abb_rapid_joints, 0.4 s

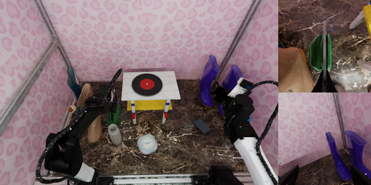R joints -2 52 47 1 11 20, 346 -352 357, 97 -23 -7, -24 -91 -33, 93. L joints -12 88 69 -40 -4 -2, 377 233 160, 50 -4 -86, -15 -99 -4, 3. Camera -119 55 892, 64 1 -77, -1 -100 -2
T_ROB_R: MoveAbsJ [-2.3,51.7,47.3,1.5,11.0,20.0], vmax, fine, tool0;
T_ROB_R: g_MoveTo 93.2;
T_ROB_L: MoveAbsJ [-11.9,87.6,68.5,-40.4,-3.9,-1.6], vmax, fine, tool0;
T_ROB_L: g_MoveTo 3.4;

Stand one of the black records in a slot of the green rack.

T_ROB_L: MoveAbsJ [-11.9,87.6,68.5,-40.4,-4.0,-1.8], vmax, fine, tool0;
T_ROB_L: g_MoveTo 16.3;
